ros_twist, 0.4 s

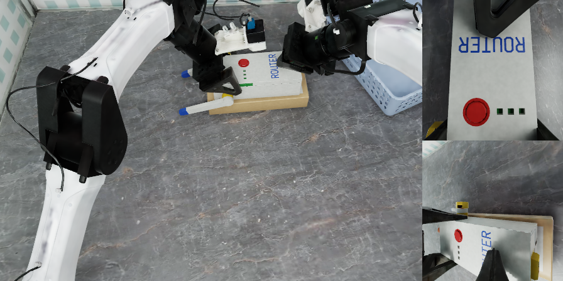R 496 -49 102, 34 54 -77, 6 -83 -56, 0. L 487 47 73, 2 -53 -85, -100 -7 2, 72. Camera -1 5 713, 47 11 -88, 6 -99 -9

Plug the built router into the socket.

right_twist: {linear: {x: 0.001, y: 0.003, z: 0.004}, angular: {x: 0.00, y: 0.00, z: 0.00}}
right_gripper: {position: 0.000}
left_twist: {linear: {x: 0.000, y: 0.000, z: 0.000}, angular: {x: 0.01, y: 0.00, z: 0.00}}
left_gripper: {position: 0.089}
